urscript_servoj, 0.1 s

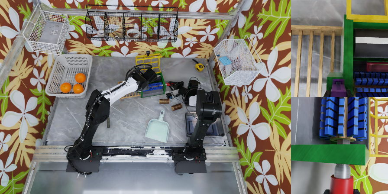R joints -5 115 46 43 -45 -100, 457 -220 69, 69 66 -29, 31 9 95, 24. L joints -45 128 113 -55 -27 -53, 413 -4 110, 53 11 -84, 19 -98 0, 14. Camera -161 -26 981, 49 -2 -87, 0 -100 2
servoj([-0.0869, 1.9988, 0.7985, 0.7566, -0.7907, -1.7517]) # right
rq_move(188) # right
servoj([-0.7800, 2.2329, 1.9684, -0.9657, -0.4654, -0.9266]) # left
rq_move(216) # left

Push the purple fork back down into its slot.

rq_move(205) # right
servoj([-0.7800, 2.2325, 1.9867, -0.9841, -0.4656, -0.9265]) # left
rq_move(234) # left
